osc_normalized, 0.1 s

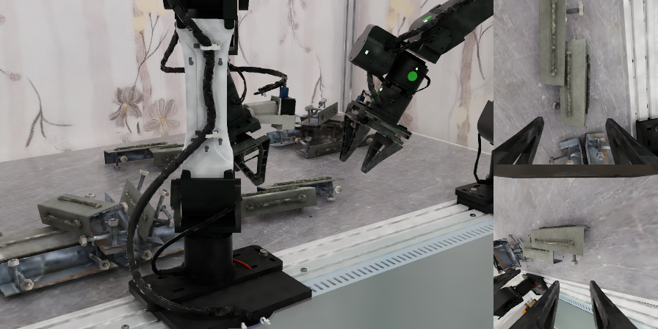R 125 -55 86, 17 47 -87, -28 -82 -50, 44. L 174 138 88, -9 -32 -94, -98 18 3, 84. Camera -628 649 401, 80 -51 -30, -54 -84 0

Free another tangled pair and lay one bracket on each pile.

[0.008, 0.028, -0.049, 0.000, 0.000, 0.000, 0.06, -0.008, -0.018, -0.052, -0.004, 0.006, 0.002, -0.75]
